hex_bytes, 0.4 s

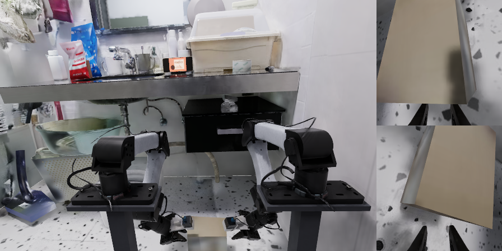R 144 629 623, -63 73 26, -14 -44 89, 29. L -54 632 626, 66 71 25, -7 40 -91, 30. Camera 760, -2 27 96, 100 6 0

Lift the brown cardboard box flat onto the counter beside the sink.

A8AA754B674F71F775AECACC5C54A980673F824AEC
